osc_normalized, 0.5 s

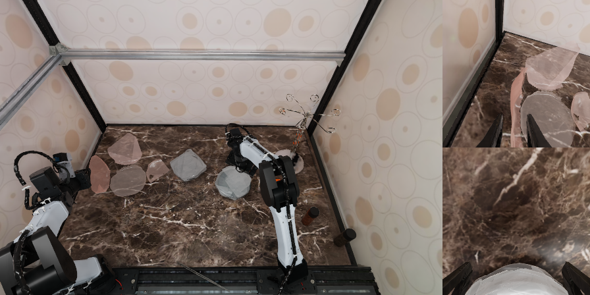R 459 -181 26, 21 -14 -97, -53 -85 1, 95. L 348 451 159, 86 9 -50, 20 -96 18, 29. Camera -114 -64 893, 63 -2 -78, 0 -100 2

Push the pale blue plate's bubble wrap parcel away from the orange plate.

[-0.195, 0.122, 0.000, -0.002, 0.001, -0.004, -0.92, 0.000, 0.000, 0.000, 0.000, 0.000, 0.000, 0.40]
